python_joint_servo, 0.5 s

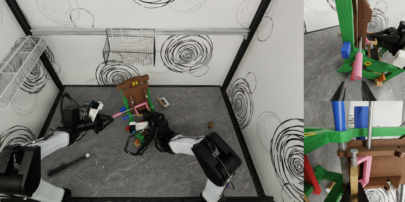R joints 37 100 46 38 10 -87, 404 -28 162, 86 44 -26, 23 12 97, 8. L joints -5 88 42 15 51 9, 366 149 163, 48 -82 -31, -78 -56 27, 27. Camera -125 -53 897, 64 -1 -77, -1 -100 1
right.servo_j([0.648, 1.741, 0.806, 0.662, 0.171, -1.521])
right.gripper.move(0.008)
left.servo_j([-0.083, 1.543, 0.726, 0.263, 0.888, 0.150])
left.gripper.move(0.027)

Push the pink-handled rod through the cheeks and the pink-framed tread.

right.gripper.move(0.000)
left.servo_j([-0.027, 1.487, 0.539, 0.625, 0.914, -0.006])
left.gripper.move(0.025)
